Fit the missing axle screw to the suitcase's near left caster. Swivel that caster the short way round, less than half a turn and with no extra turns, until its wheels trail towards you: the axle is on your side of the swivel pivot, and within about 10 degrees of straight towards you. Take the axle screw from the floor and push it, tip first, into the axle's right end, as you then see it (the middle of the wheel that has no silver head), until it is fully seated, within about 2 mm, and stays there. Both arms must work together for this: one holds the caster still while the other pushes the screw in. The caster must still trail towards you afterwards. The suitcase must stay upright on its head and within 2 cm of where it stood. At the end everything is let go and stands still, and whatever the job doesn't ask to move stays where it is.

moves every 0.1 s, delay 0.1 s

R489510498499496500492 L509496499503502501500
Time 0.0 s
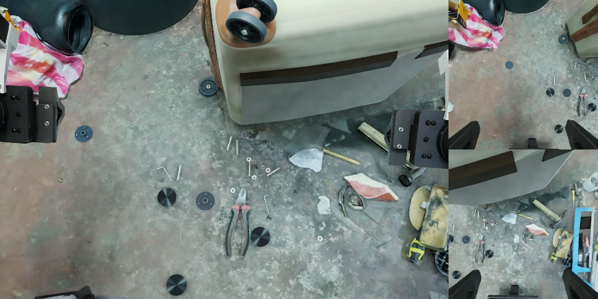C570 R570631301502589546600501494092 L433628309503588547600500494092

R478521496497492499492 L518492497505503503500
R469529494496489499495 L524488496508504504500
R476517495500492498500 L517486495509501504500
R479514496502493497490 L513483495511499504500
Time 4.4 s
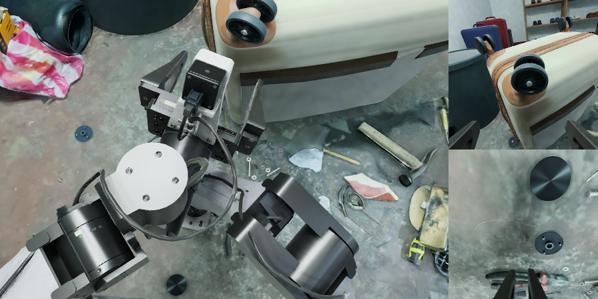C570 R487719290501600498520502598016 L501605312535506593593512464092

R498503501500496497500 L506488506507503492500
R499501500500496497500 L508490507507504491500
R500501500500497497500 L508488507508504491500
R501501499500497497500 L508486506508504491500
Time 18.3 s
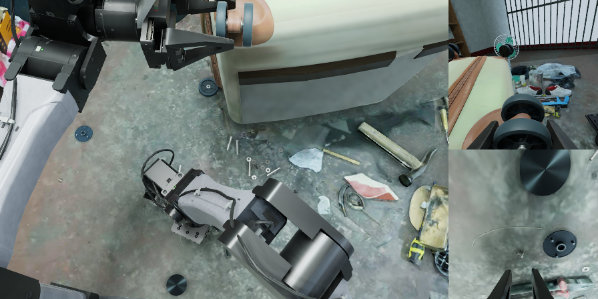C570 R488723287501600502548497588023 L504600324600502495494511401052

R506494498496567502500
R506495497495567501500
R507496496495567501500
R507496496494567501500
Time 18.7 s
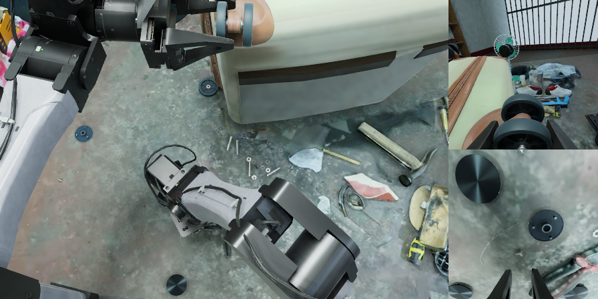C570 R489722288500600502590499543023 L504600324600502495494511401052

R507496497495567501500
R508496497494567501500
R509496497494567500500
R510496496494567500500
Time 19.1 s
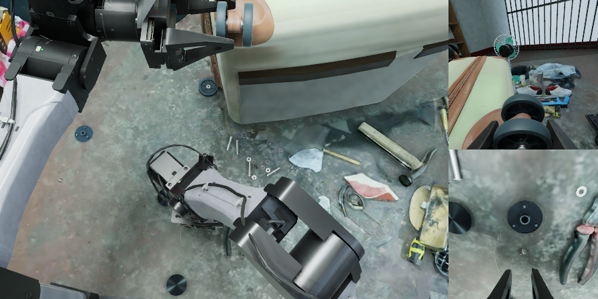C570 R489721289498600501598503482023 L504600324600502495494511401052

R510497495493567499500
R509498494494549499500
R509499494494531499500
R508500494495517498500
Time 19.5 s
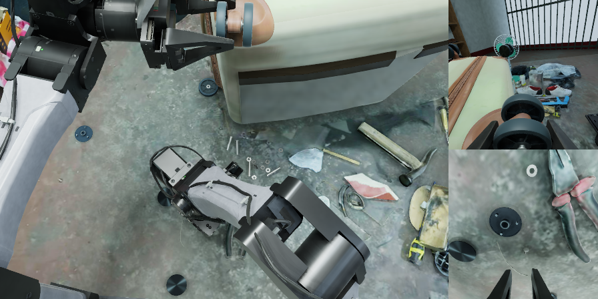C570 R489720289497600501574503433023 L504600324600502495494511401052

R508500494495509498500
R508501494495506498500
R508501494495503498500
R507501495496502498500
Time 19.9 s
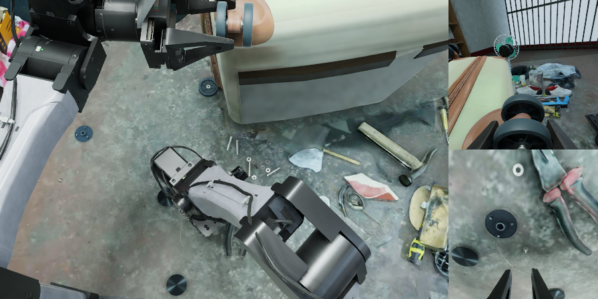C570 R490719289497600500567502426023 L504600324600502495494511401052

R505501496
R503501497
hold
hold
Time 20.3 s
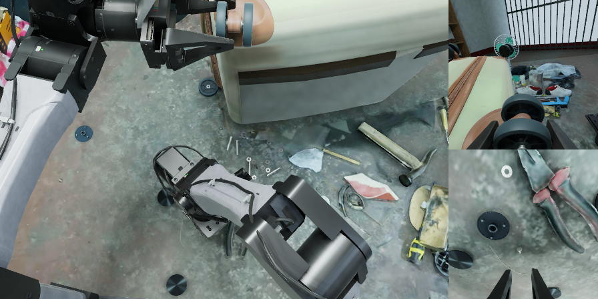C570 R491719288498600497566499425023 L504600324600502495494511401052

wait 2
R499507501
R498514501
R498519502
R497524502
R497524502
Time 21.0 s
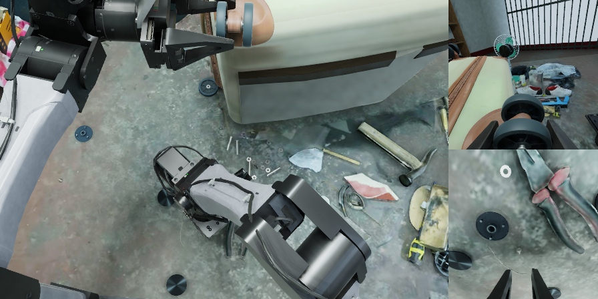C570 R491720287498600496566498424023 L504600324600502495494511401052

R497522502
R496520502
R496518502
R497519502
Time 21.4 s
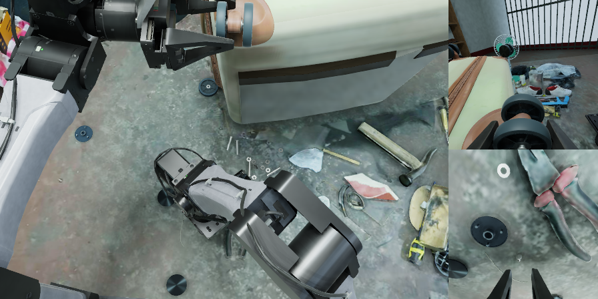C570 R491724288499600496565498424023 L504600324600502495494511401052

R497519502
R497520501
R497521501
R497518501
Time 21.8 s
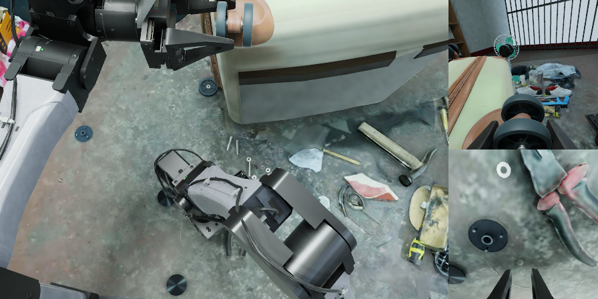C570 R491726288498600496565498424023 L504600324600502495494511401052

R497516501
R497513501
R498513501
R498513500
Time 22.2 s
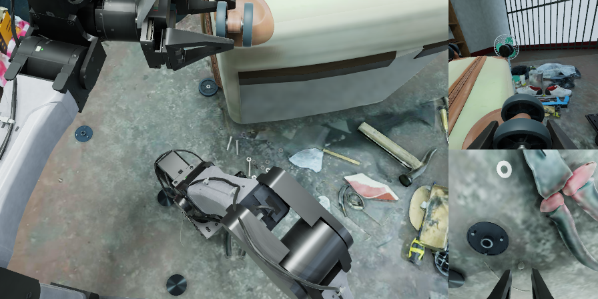C570 R491727288498600497565498424023 L504600324600502495494511401052

R498513500
R498510500
R499506500
R499502501
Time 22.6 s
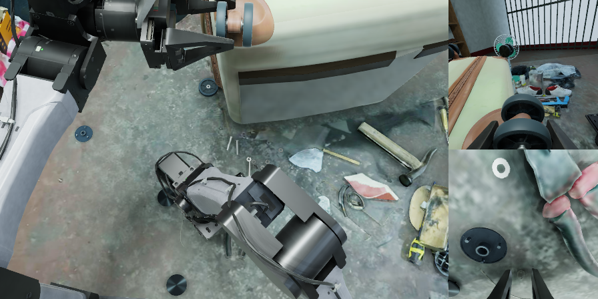C570 R491730288498600496565498424023 L504600324600502495494511401052

hold
hold
hold
hold
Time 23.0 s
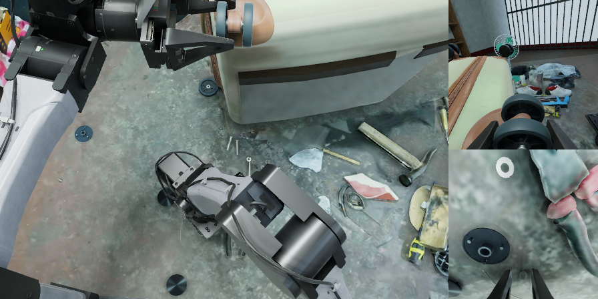C570 R490730289498600497565499424023 L504600324600502495494511401052

R502503498
R503505497
R504506496499500499500
R502505498
R500503500
R500504500500500500494
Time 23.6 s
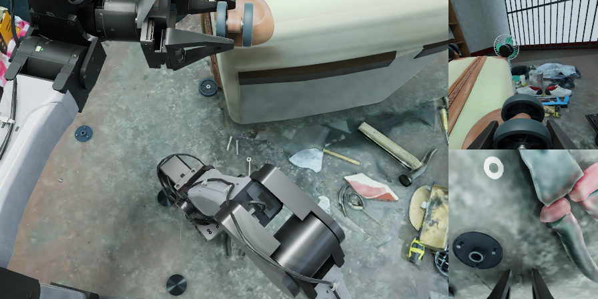C570 R491731288499600496565498424023 L504600324600502495494511401052

R500505500500500500494
R500505499499500499495
R500505500
R500505500
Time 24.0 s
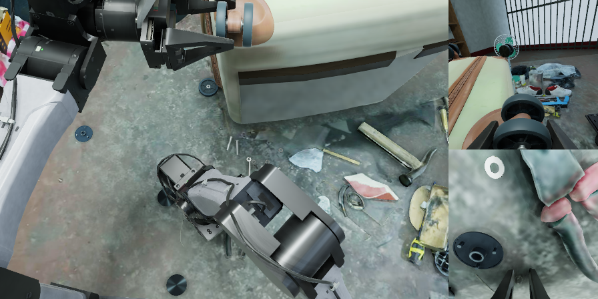C570 R491731288498600496565498424018 L504600324600502495494511401052

R500505500
R500505500
R500505500
R500505500
R500505500
R501505500
R500504500
R500505500
R500504499
R500505500
R500505500500500500494
R501504500500500500494
R500504500500500500491
R500505500500500500493
R499505501500500500495
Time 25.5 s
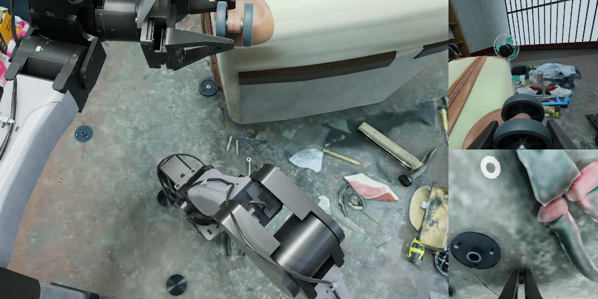C570 R491731287499600496565497424008 L504600324600502495494511401052

R499505502501500500495
R498504501501500500495
R499505501501500500495
R499505502501500500504
R499505502
R499504502
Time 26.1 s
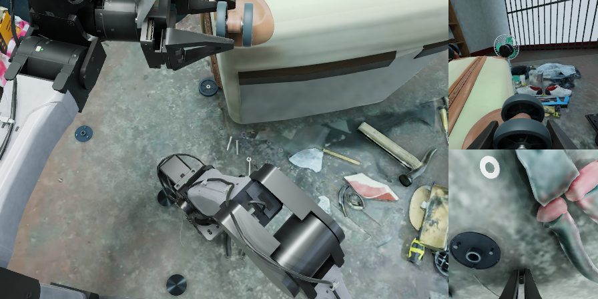C570 R492731287499600495565497424008 L504600324600502495494511401052

R499505502
R499505502
R499505502
R499505502
R499504502
R499504502
R499505502
R499505502
R499505502
R499505502
R503480502503501503500
R507456502505502505500
R512433501509504509500
R512414506513506513500
R516410506515507515500
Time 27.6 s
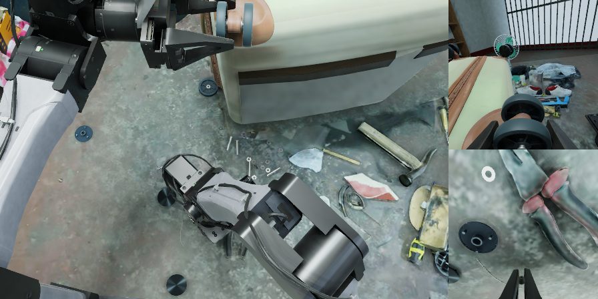C570 R494722287494600500564504424008 L504600324600502495494511401052

R522416502515508514500
R528422498513508512500
R529423498513508512500
R529423499514508512500
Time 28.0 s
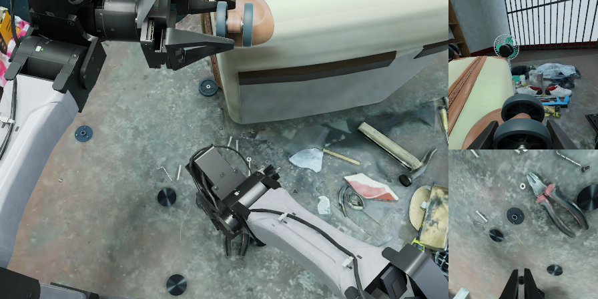C570 R499696289478596519556528422008 L504600324600502495494511401052

R530424498514507511500
R530426497513507511500
R529425499514506511500
R524418503516505512500
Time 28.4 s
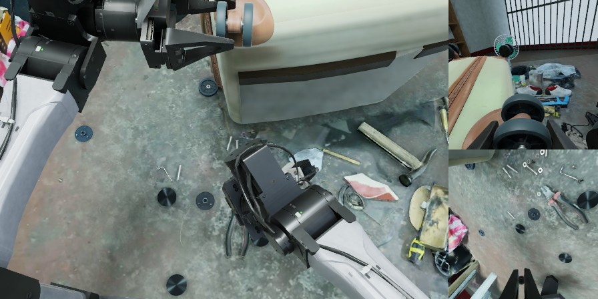C570 R508674290470589534544545422008 L504600324600502495494511401052

R521412506519504512500
R520410507520504512500
R520412507521504512500
R519412509522504512500
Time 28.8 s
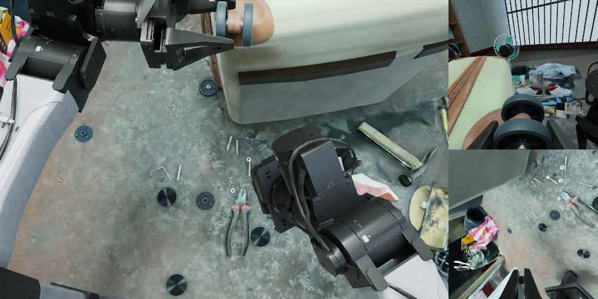C570 R515652294465579550531561427008 L504600324600502495494511401052

R517411510524504512500
R513409515527504512500
R511408518529504512500
R506408526532505512500
